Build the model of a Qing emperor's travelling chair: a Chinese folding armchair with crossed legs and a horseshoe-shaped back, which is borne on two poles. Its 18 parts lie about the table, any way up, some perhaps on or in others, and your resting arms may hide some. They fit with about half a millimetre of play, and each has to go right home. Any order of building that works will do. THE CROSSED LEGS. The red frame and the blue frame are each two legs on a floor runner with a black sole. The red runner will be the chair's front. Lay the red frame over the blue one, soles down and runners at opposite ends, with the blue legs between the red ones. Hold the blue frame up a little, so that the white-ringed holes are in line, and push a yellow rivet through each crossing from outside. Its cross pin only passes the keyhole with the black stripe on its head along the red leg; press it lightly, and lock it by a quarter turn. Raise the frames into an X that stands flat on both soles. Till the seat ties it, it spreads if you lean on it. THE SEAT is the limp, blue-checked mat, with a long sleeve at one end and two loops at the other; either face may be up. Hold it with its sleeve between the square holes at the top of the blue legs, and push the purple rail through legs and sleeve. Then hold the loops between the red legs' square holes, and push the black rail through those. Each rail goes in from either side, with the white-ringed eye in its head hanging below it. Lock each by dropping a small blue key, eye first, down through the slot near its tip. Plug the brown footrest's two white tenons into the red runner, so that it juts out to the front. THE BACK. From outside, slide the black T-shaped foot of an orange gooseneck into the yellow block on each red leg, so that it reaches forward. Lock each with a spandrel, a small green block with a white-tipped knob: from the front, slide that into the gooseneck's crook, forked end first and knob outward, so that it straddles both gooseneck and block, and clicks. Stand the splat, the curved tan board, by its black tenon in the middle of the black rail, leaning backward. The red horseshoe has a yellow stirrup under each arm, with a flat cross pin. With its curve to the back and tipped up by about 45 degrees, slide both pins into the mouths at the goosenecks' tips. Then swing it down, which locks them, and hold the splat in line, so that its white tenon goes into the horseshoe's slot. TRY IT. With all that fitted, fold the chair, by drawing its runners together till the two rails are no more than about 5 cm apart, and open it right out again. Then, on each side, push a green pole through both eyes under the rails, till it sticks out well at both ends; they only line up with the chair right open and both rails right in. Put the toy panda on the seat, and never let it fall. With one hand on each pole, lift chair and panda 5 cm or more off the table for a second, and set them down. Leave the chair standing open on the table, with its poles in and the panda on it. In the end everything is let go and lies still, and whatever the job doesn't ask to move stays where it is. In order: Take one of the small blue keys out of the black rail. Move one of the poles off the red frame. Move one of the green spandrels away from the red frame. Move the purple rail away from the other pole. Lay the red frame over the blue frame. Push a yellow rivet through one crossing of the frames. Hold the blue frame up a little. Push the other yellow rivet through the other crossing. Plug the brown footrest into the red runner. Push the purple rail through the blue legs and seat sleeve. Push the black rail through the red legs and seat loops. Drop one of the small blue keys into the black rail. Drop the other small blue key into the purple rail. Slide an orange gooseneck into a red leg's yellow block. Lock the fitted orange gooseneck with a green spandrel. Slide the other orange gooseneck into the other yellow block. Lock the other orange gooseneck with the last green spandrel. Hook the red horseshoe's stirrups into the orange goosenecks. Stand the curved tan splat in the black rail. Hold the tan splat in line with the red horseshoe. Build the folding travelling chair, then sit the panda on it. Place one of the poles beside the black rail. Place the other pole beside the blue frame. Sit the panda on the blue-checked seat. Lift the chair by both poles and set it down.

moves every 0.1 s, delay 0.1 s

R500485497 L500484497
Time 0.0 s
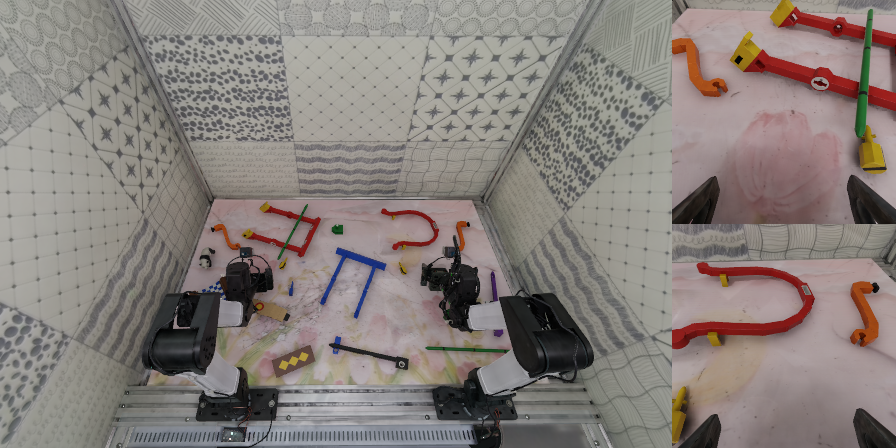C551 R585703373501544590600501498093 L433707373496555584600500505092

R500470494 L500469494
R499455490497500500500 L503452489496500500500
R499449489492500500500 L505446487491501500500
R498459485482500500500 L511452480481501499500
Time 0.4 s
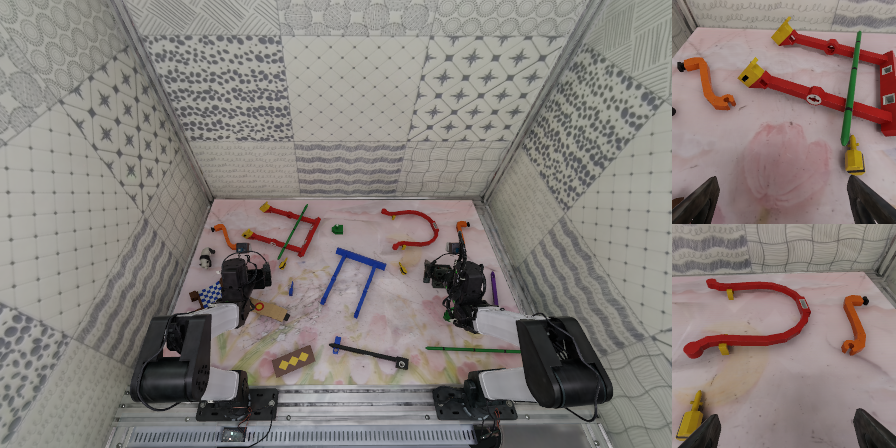C551 R585692372501542591600501498093 L434695372496552585600500505092

R497474478473499499500 L513465471471501499500
R496487471466499499500 L514476463463501500500
R496492466463499500500 L513479458460500500500
R495489463463499500500 L512478454460500501500
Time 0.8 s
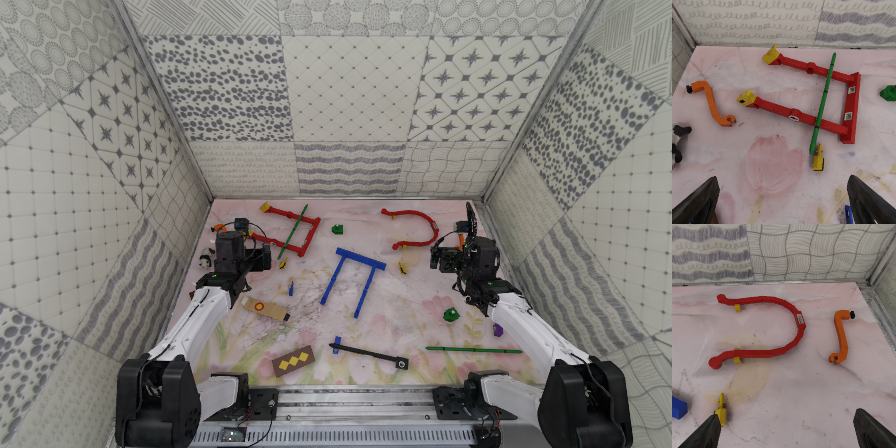C551 R585675371501555584600500498093 L439673371499563578600499501092

R495487463464499500500 L511479452459500501500
R494487462464499500500 L510479451459500501500
R494487461464499500500 L510476450459500502500
R495491463469499500500 L505488455468499502500
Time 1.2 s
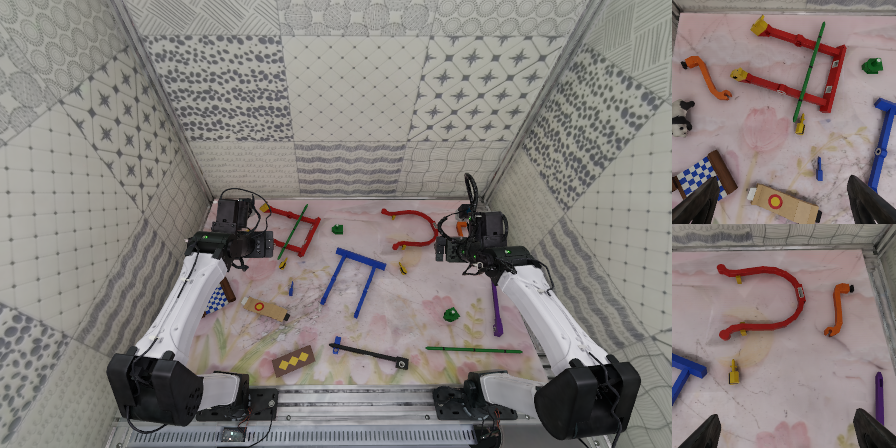C551 R584664366501575566600500499093 L444659366501582557600499499092

R496496467475499501500 L501502461477499502500
R497501470480500501500 L496514466483498502500
R497500476484500501500 L496510477488498502500
R497496482488500500500 L498506485492499501500
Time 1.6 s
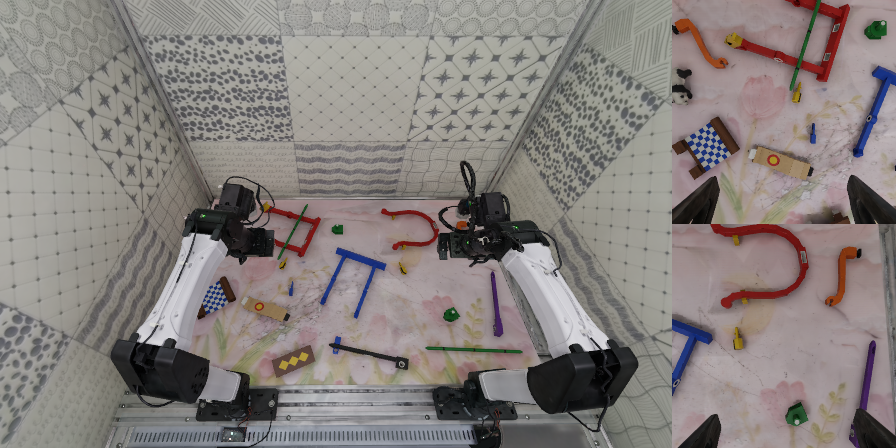C551 R583661360500587549600500499093 L445656359501591541600500499092

R497494485490500500500 L498504489494499501500
R497493487490499500500 L499502493496499501500
R497495489491500500500 L499501497
R497497490493500501500
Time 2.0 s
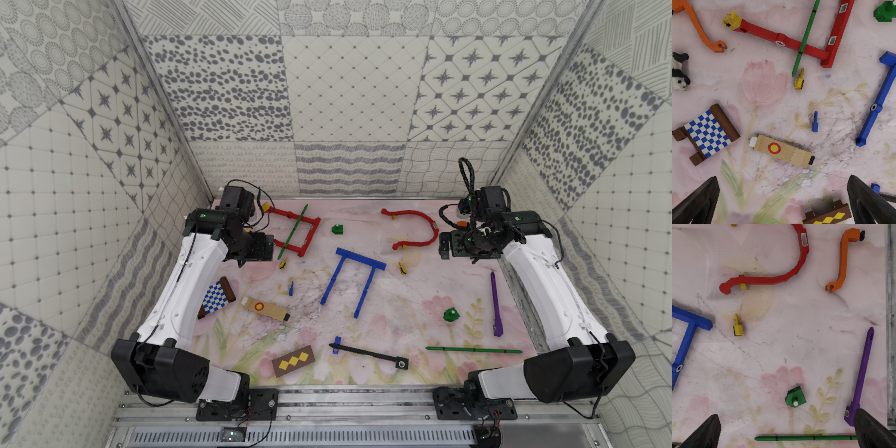C551 R583658357500591542600500499093 L445658356500594535600500500092

R498500491495500501500 L499498501
R497500492497499501500 L500497502
R497499495 L500498502
R498498496
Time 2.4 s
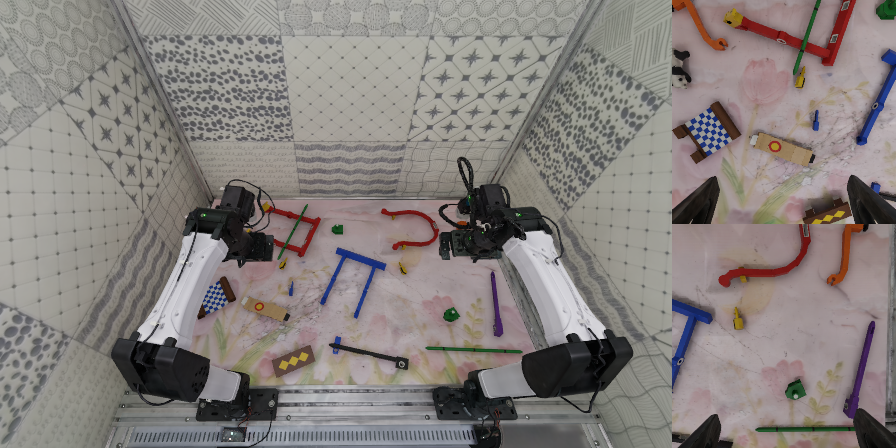C551 R583658356500592538600500500093 L445658356499594535600501501092

R498498496
R498498498
R499499499
hold
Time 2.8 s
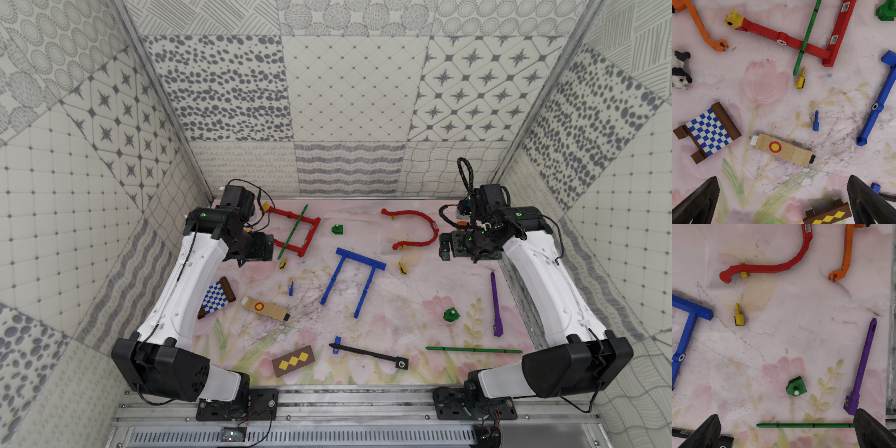C551 R583658355499593537600501500093 L445658356499594535600501501092

hold
hold
L511509494497502498490
L522518487494504497490
L530526481491506496495
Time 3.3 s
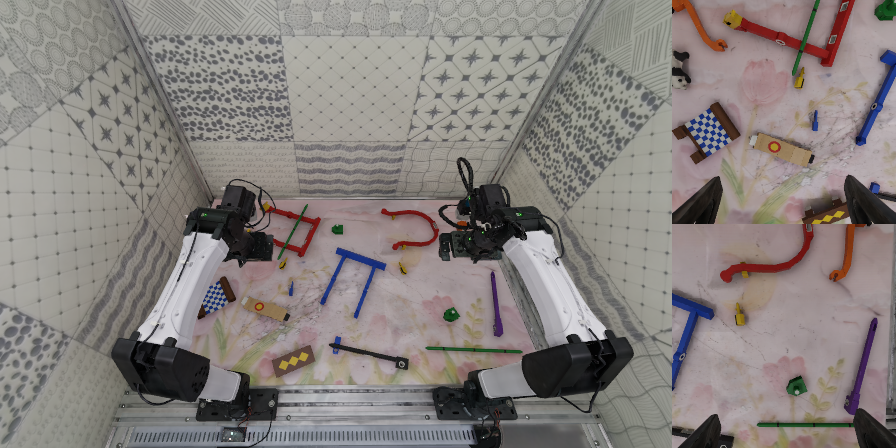C551 R582658355499593537600501500093 L446658355500594534600501499086

L523522483492504496500
L523520483493503495491
L526521482492502495490
L533526478490504495494
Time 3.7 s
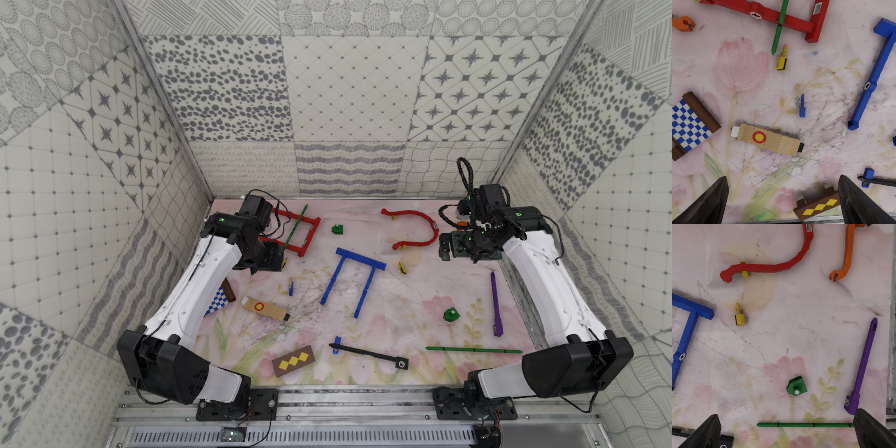C551 R582658355499593537600501500093 L454665351503596526600499494077

L525520483492502495500
L524521483491502496491
L526524482489502497491
L532530477487503497495
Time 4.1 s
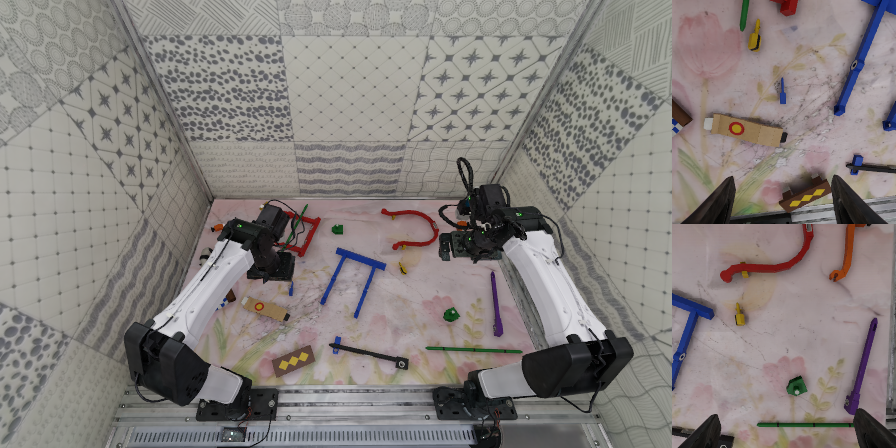C551 R582658355499593537600501500093 L462671346506598519599496490067

L525524481489502497500
L523524481489501498490
L525524480489501499490
L531529476487502500494
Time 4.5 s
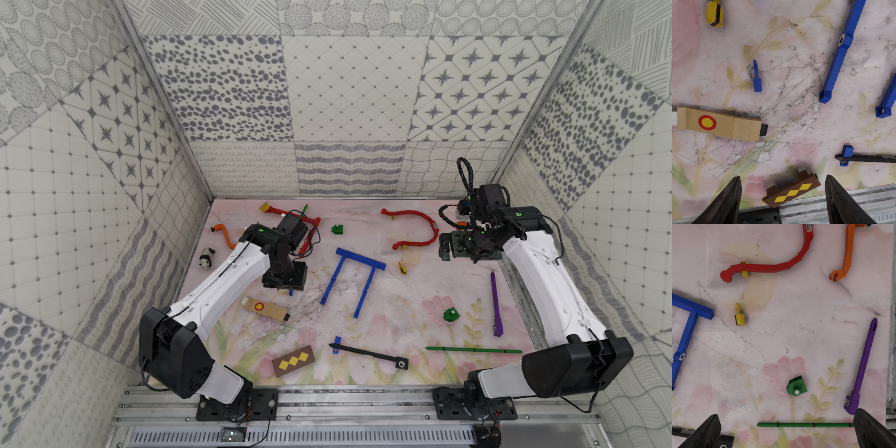C551 R582658355499593537600501500093 L471678342508599510599494486058

L523524479489501499500
L522523480489500500490
L523523479489500501491
L529528475487502502495
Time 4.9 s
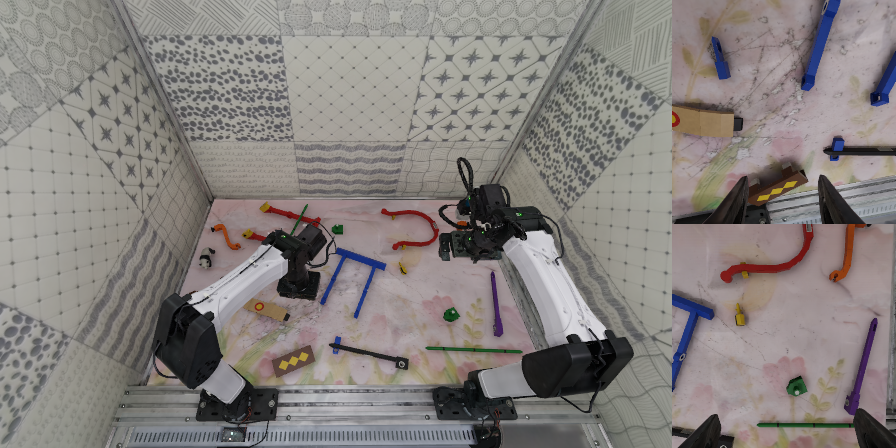C551 R582658355499593537600501500093 L479685337507600501598494483048

L522523478489501501500
L520522479489500502500
L521523478489500503500
L525526475487501504500
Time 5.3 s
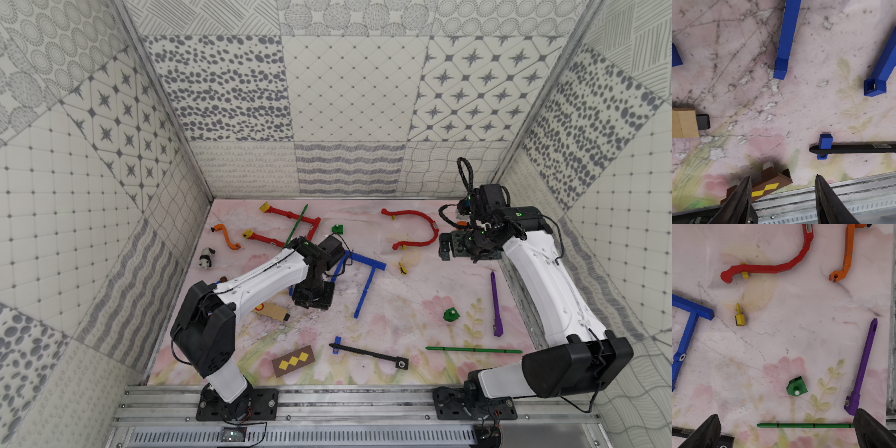C551 R582658355499593537600501500093 L487691332505600493598494480046

L522521479489501503500
L519514483491500502500
L516510487493499501500
L515510486493499502500
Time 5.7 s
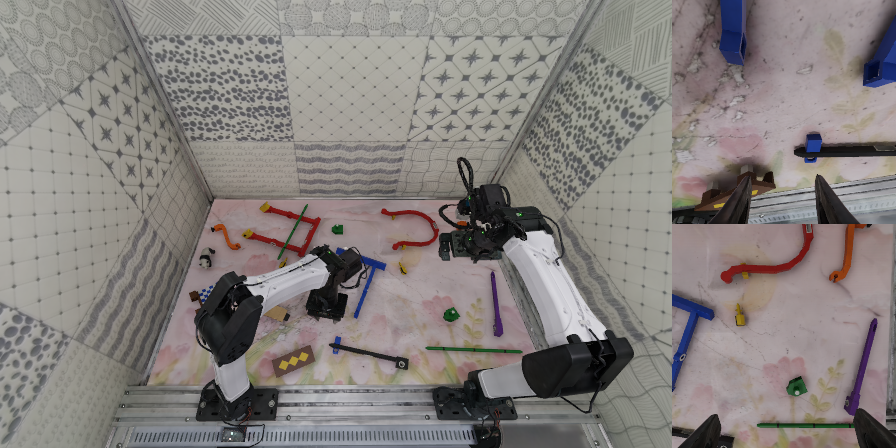C551 R582658355499593537600501500093 L495699326499599484597497477046

L512510486493499502500
L509508487493499502500
L507506489494499502500
L506505490494499502500
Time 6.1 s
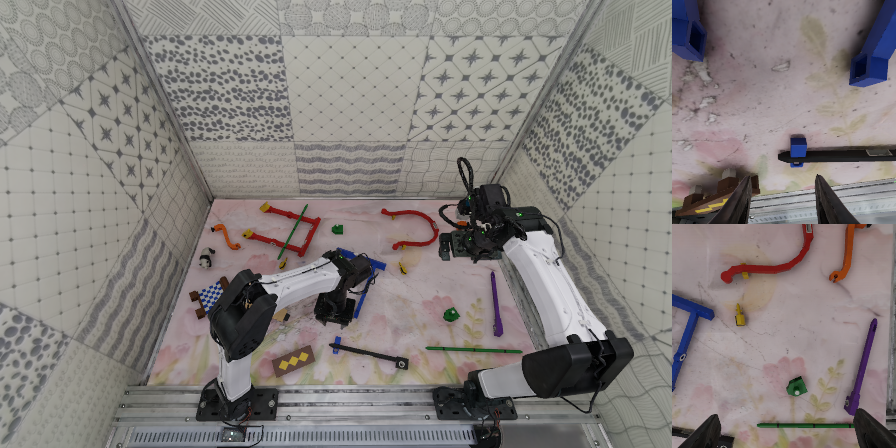C551 R582658355499593537600501500093 L500703324497598480597498476046

L505505489494500502500
L504505489494500502500
L503505489494500502500
L501503490495499502500
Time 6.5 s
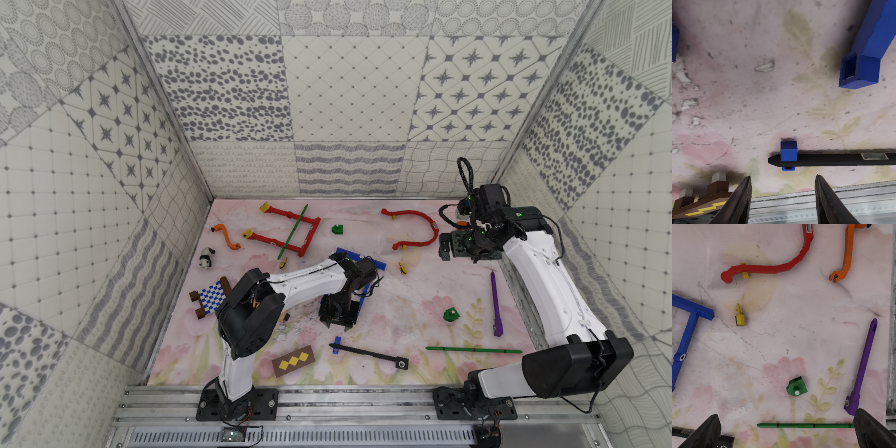C551 R582658355499593537600501500093 L502704323496598479597499476046

L499501491495499502500
L498500492496499501500
L498500493496499501500
L497500493496499502500
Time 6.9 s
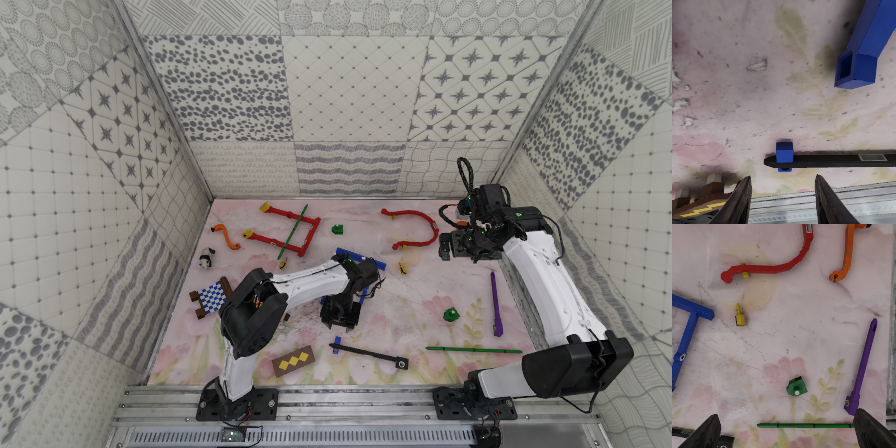C551 R582658355499593537600501500093 L503705322496597478597499476046

L497500492496499502500
L497500493496499502500
L496500494497500502500
L496500496
L497499498
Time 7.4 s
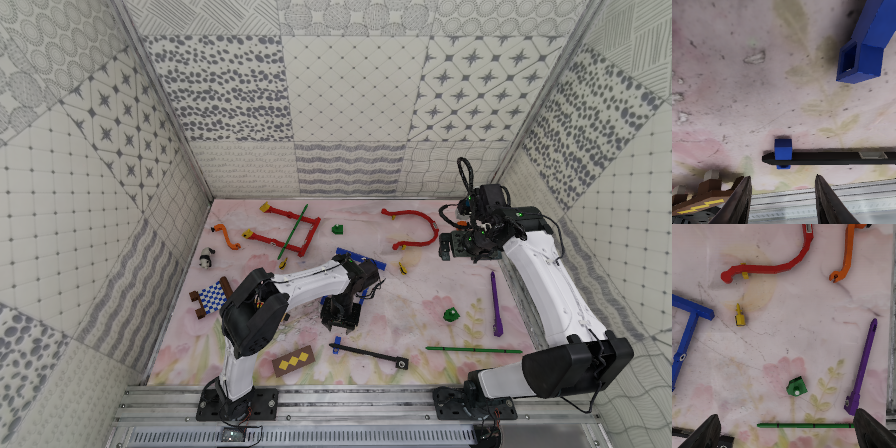C551 R582658355499593537600501500093 L503705321495597476597499477046

L498500498
hold
hold
hold
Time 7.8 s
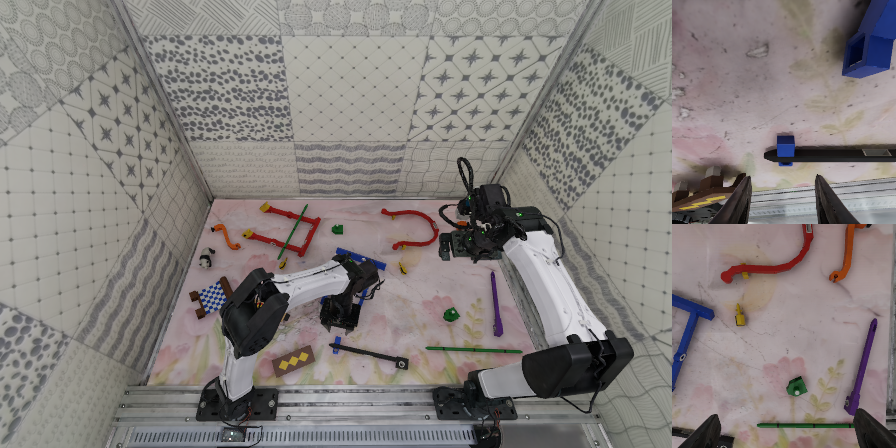C551 R582658355499593537600501500093 L502705320494597475597500476046

L500508498
L500515497500499499500
L500520496
L501521497
L504516499
L504513500502499498486
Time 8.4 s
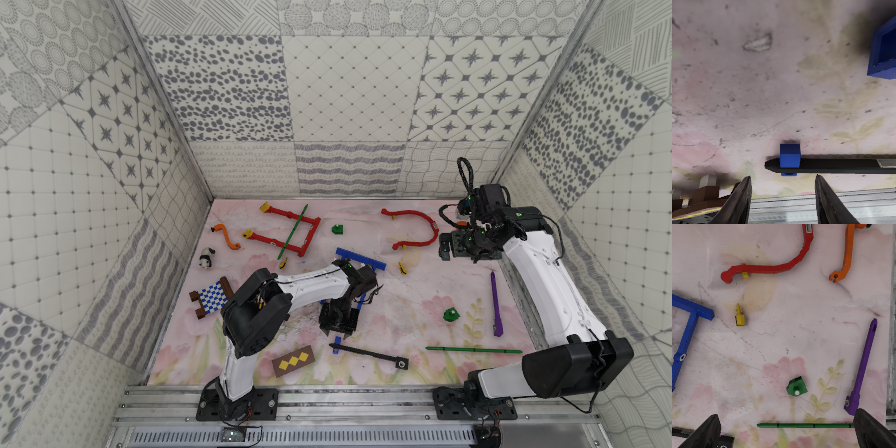C551 R582658355499593537600501500093 L501709319493596473597501477046

L503512500502499498486
L502513500501499498493
L502513500
L502513499
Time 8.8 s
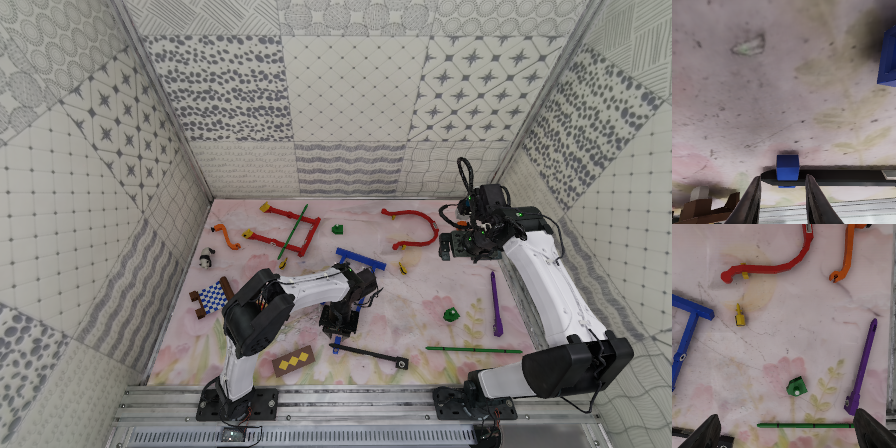C551 R582658355499593537600501500093 L501712318494596474597500477032

L502511500
L502508500
L502505501
L501504501
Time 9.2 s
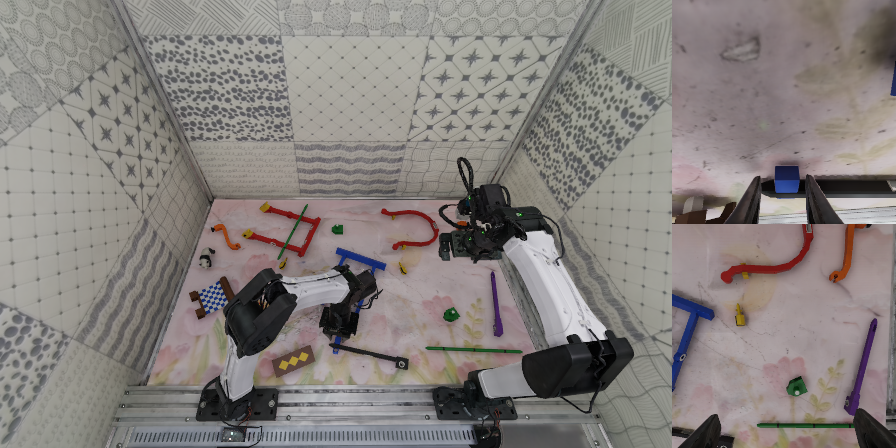C551 R582658355499593537600501500093 L502714318495596474597499477032

L501504500
L501503500
L501502500
hold
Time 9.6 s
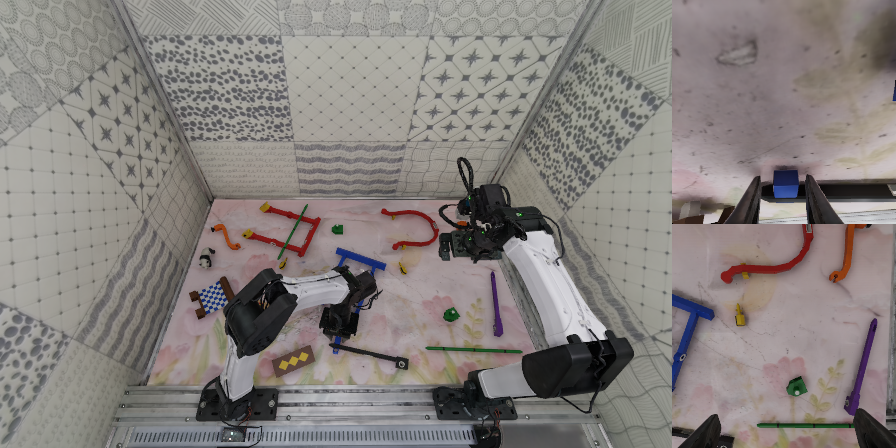C551 R582658355499593537600501500093 L502715318495597474597499478032

hold
L500500500500500500468
L500500500500500500468
L499500500500501501485
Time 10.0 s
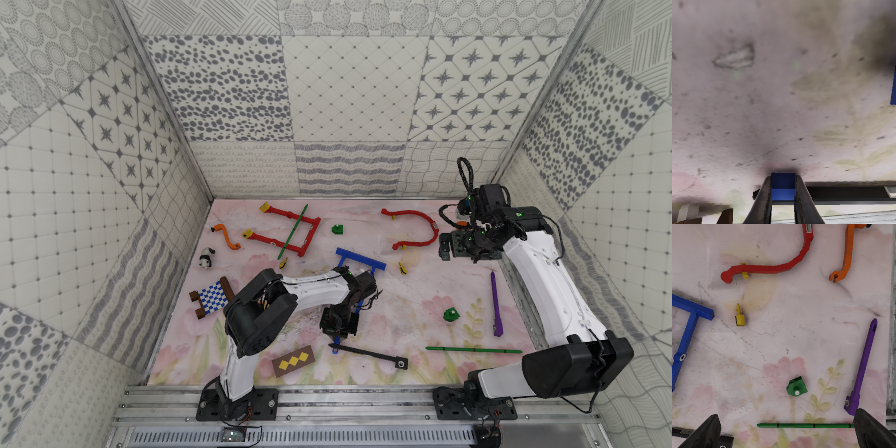C551 R582658355499593537600501500093 L502715318496597475597498478016

L499500500500501501485
L499500500500500501485
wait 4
L500500504
L502500508
L503500512
L504500515
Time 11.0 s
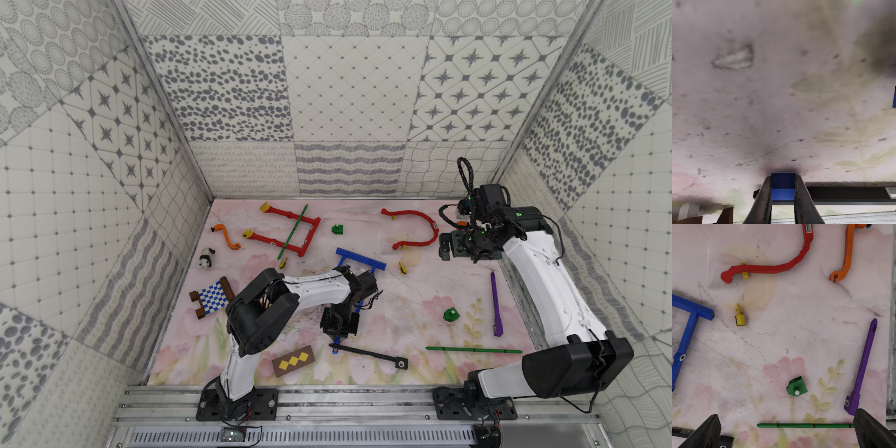C551 R582658355499593537600501500093 L502715318494596473597500478016

L505500517502501498490
L505500519503500497490
L504500520503500497490
L504500519503500497490
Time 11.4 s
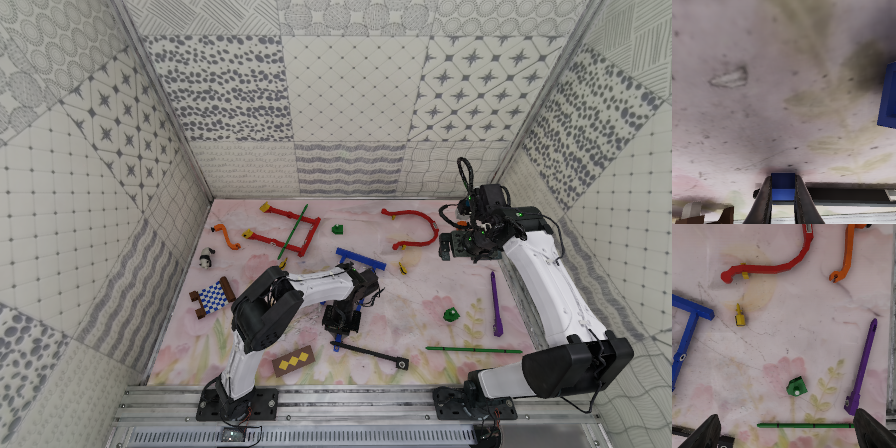C551 R582658355499593537600501500093 L503715320493596472597500477016

L503500520502500497490
L503500519502500498490
L502500516503500498490
L501500513503500498490
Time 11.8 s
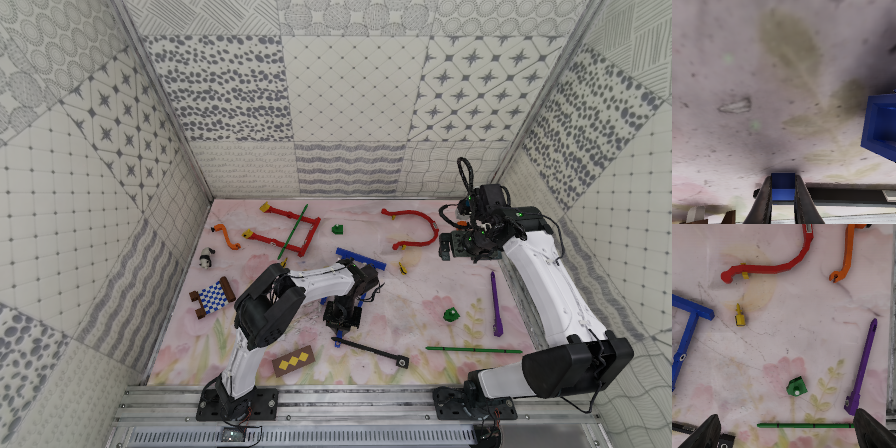C551 R582658355499593537600501500093 L504715323494596472597500477016

L501500511503500498490
L501500511503500498490
L501500511503500498490
L501500511503500498490
L501500510503500498490
L501500508503500498490
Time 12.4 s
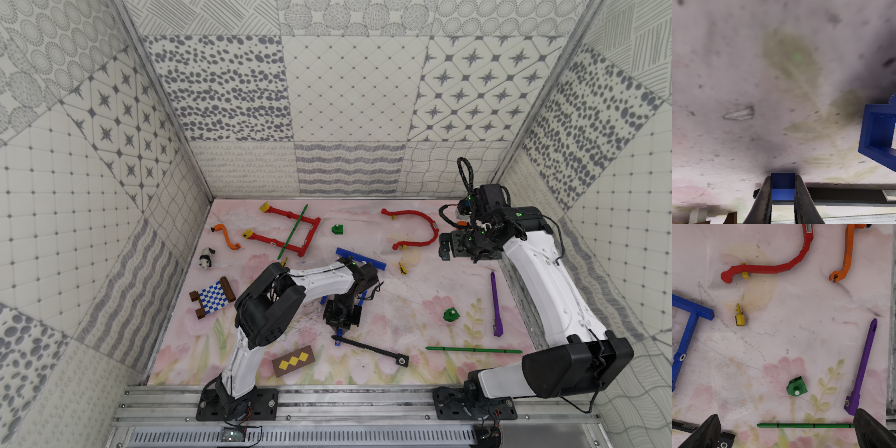C551 R582658355499593537600501500093 L504715324494596472597499477016

L501500506
L502500504
L501500504
L501500504
L501500504
L501500504
L501500504
L501500503
L500500503
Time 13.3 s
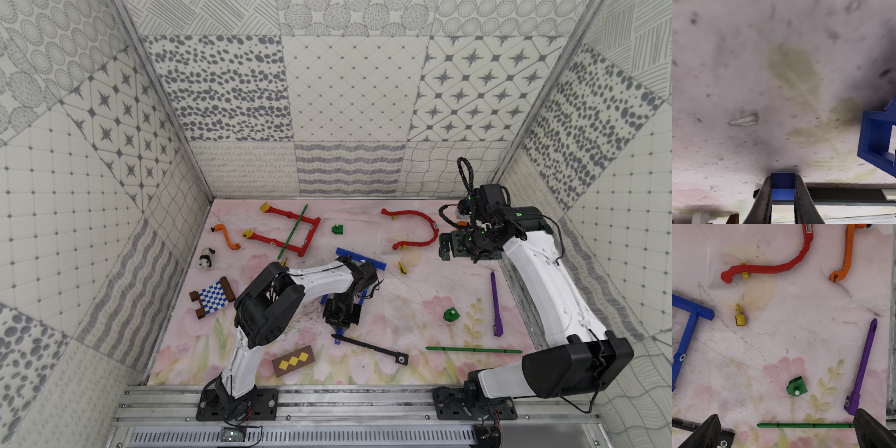C551 R582658355499593537600501500093 L504715325495596473597499477016

hold
hold
hold
hold
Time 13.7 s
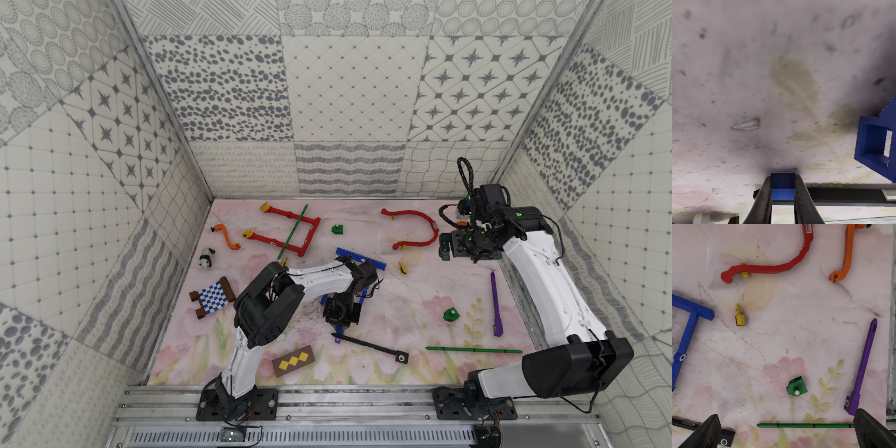C551 R582658355499593537600501500093 L504715325495596474597499477016

hold
R493509490497493499494
R486518480495486498494
R486518480495487498500
R483520477495483498494
R481521476495481497494
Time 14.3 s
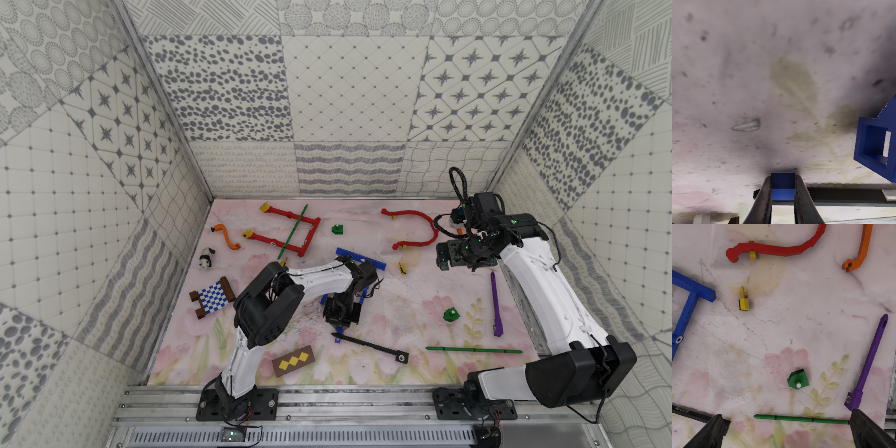C551 R580662351498594534600500508088 L504715326495597474597499477016

R484519480496484498500
R483520478496482498494
R483522477496480498494
R485519480496483498500
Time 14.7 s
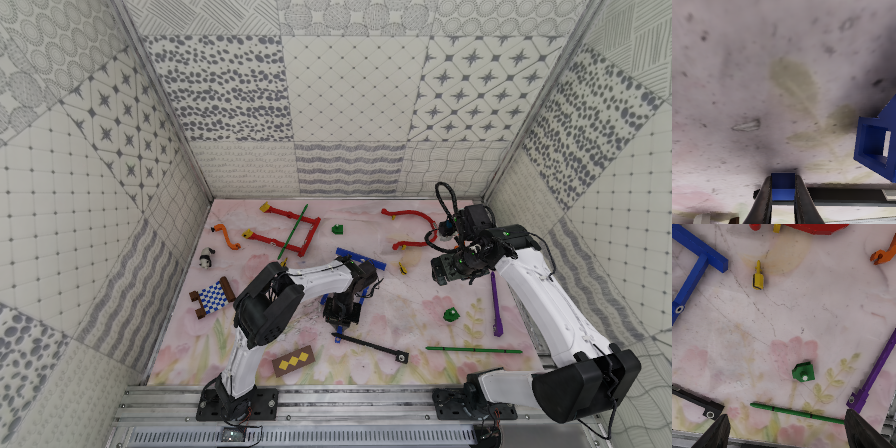C551 R575668343495596529597498525079 L504715326495597475597499477016

R483520479495482498494
R482522477495480497495
R485520479495484497500
R484521477495482497494
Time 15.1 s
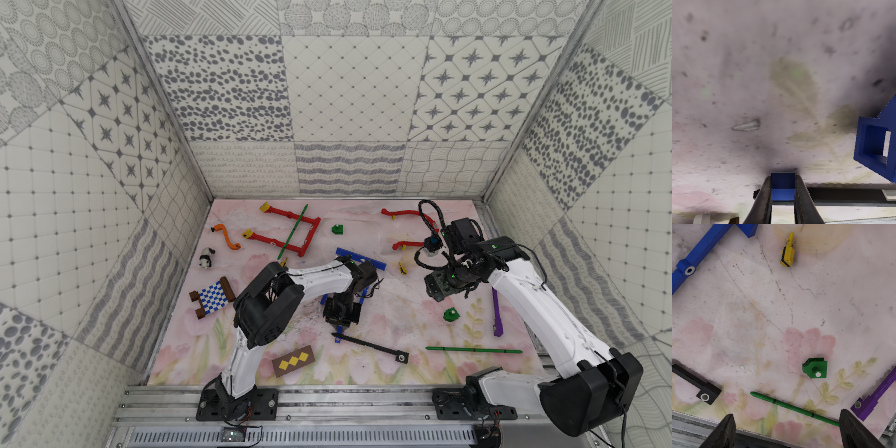C551 R570674336493597523591497542072 L504715326495597475597499477016

R483522476496481497494
R487520478496484497500
R486521477495483497494
R485522476495482497494
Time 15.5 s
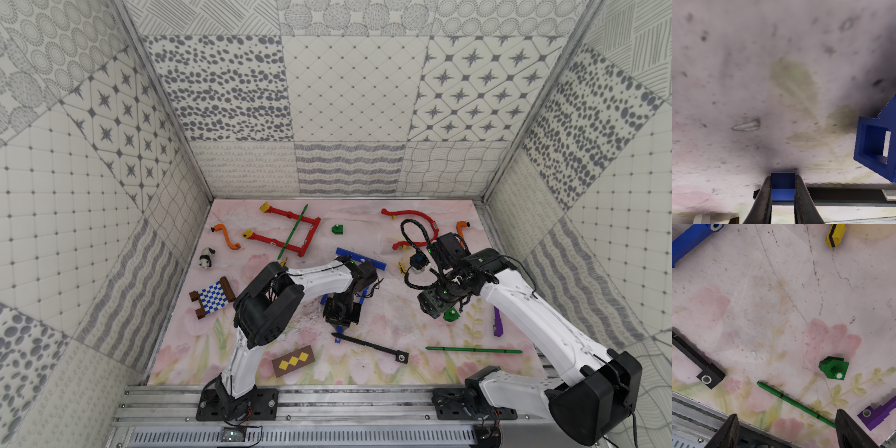C551 R565680329492598517582497557066 L504715326495597475597499477016

R487520479496484497500
R487522476495483496494
R485523475496481496494
R488519479496485496500
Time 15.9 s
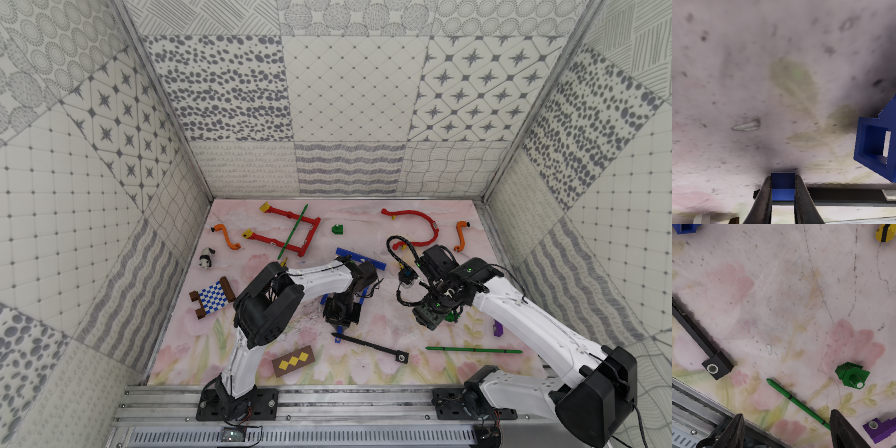C551 R560686323492599512571497570058 L504715326495597475597499477016

R489521477496484496500
R487523476496482496500
R490521478496485496500
R490521478496485495500
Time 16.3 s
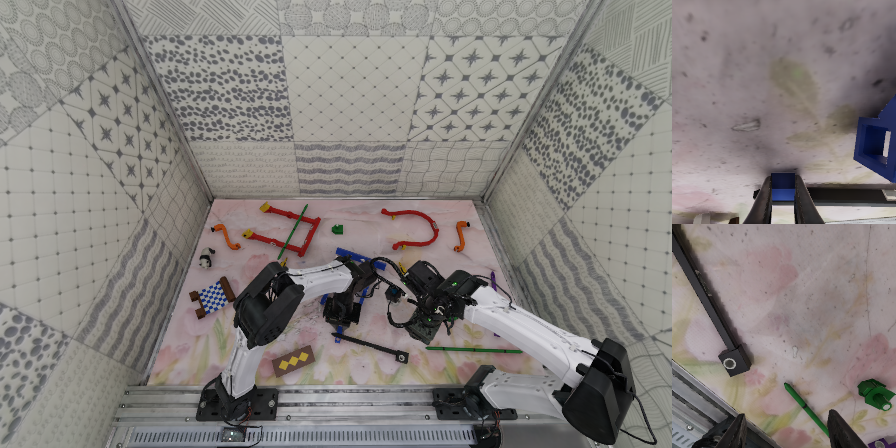C551 R556691317492599508560498580057 L504715326495597475597499477016

R491520481496486495500
R490522478495485494500
R496517484496490495500
R497515487497491495500
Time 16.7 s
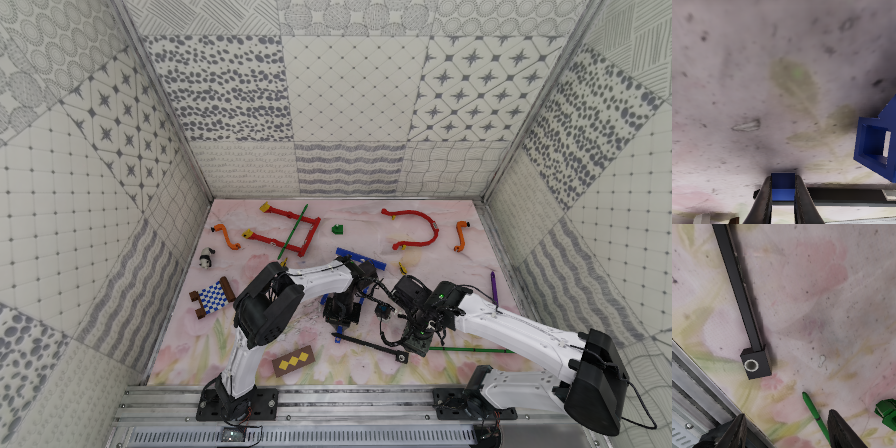C551 R551696310494600504545499589057 L504715326495597475597499477016

R498514488497492496500
R498515486497491495500
R500514487497492495500
R500512489497493495500
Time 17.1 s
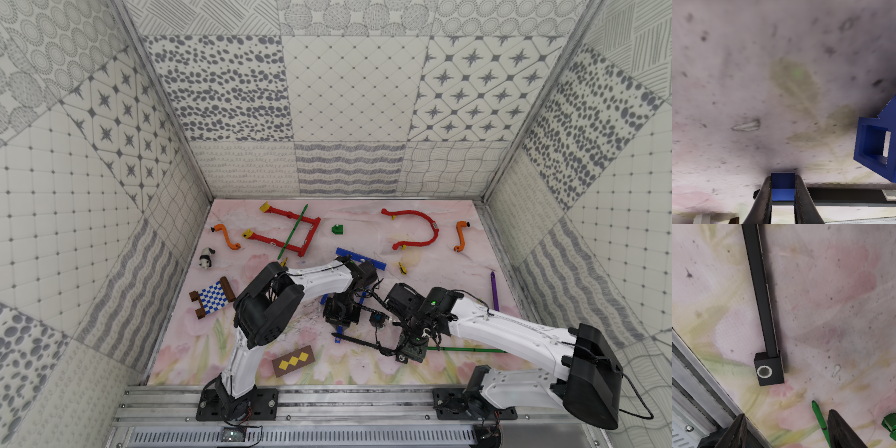C551 R548699308495600503539500592057 L504715326495597475597499477016

R501512490497494495500
R501512489497494495500
R502512489497493495500
R503511490497495495500
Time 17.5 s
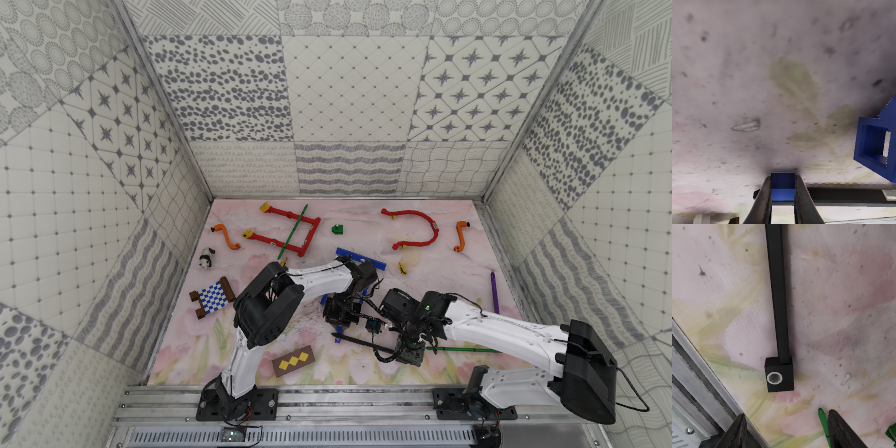C551 R547701306496600502534500594057 L504715326495597475597499477016

R505509493498496496500
R506507494498497496500
R506506494498498496500
R506506494498498496500
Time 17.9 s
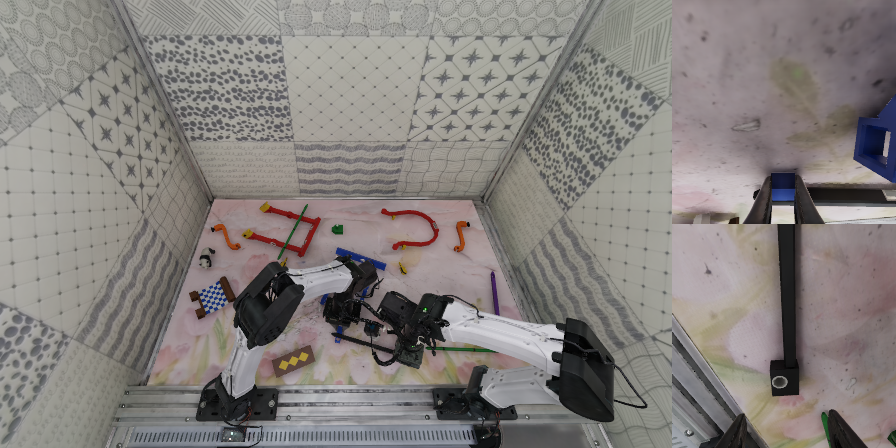C551 R546702305496600501532500595057 L504715326495597475597499477016

R506506495498498496500
R506505495498498496500
R505503497499499497500
R504502498
